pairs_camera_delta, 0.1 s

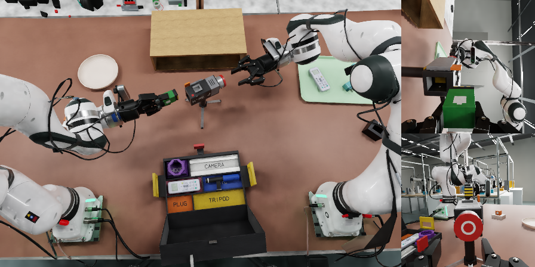R 150 -233 992, -89 43 -12, -45 -84 31, 56. L -128 -128 898, 95 -30 11, 0 -35 -94, 39. Camera 1048, 0 -33 -94

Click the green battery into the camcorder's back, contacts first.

R: position x=-15 y=+10 z=+32 rotation rx=+1.8 ry=+0.7 rz=-1.3 grip=-1 | L: position x=-12 y=+7 z=+19 rotation rx=+1.4 ry=-0.1 rz=-0.5 grip=-39
